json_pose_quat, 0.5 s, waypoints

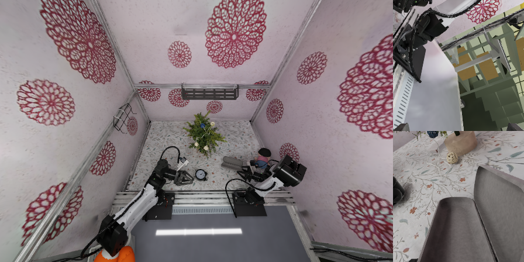R 174 -278 61, 50 81 -29, 72 -58 -39, 56. L 59 86 215, -27 -96 -4, -44 9 89, 75. Camera -132 61 892, 64 -1 -77, -1 -100 1
{"right": {"position": [0.174, -0.278, 0.061], "rotation": [0.392, -0.767, -0.237, -0.450], "gripper": 0.056}, "left": {"position": [0.059, 0.086, 0.215], "rotation": [0.690, 0.671, -0.263, 0.066], "gripper": 0.075}}

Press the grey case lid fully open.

{"right": {"position": [0.170, -0.274, 0.048], "rotation": [0.390, -0.767, -0.247, -0.445], "gripper": 0.089}}
